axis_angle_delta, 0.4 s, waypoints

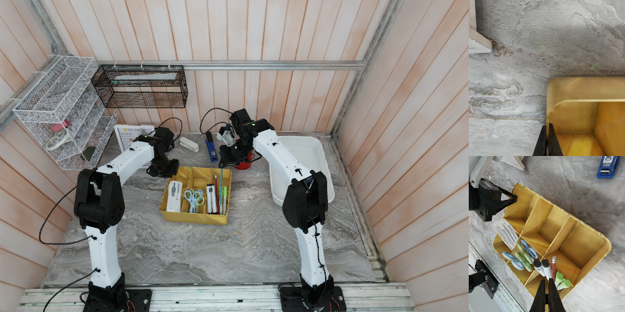R 405 -19 187, 8 58 -81, 40 -76 -50, 4. L 439 199 73, 19 -3 -98, -9 -100 1, 3. Camera -124 -59 878, 64 -1 -77, -1 -100 0

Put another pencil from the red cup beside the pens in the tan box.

right position: -1.5 -0.4 -3.3; rotation: 0.41 -0.90 -0.11 4.9; gripper: 0.0
left position: -0.6 0.2 -0.4; rotation: 0.56 0.75 -0.35 1.6; gripper: 0.0
